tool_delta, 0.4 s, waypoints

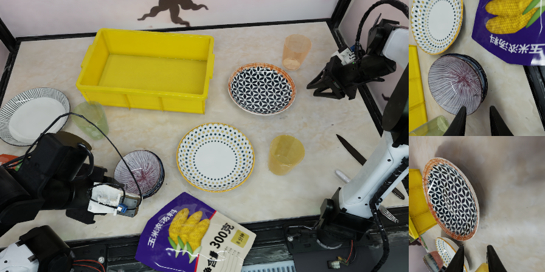R 300 615 513, -55 80 24, 73 61 -31, 26. L -185 593 211, 42 85 31, -20 42 -88, 26. Camera 715, 0 86 51, 100 0 0

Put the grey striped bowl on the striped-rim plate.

R500500500500500500501 L499497499501499497501
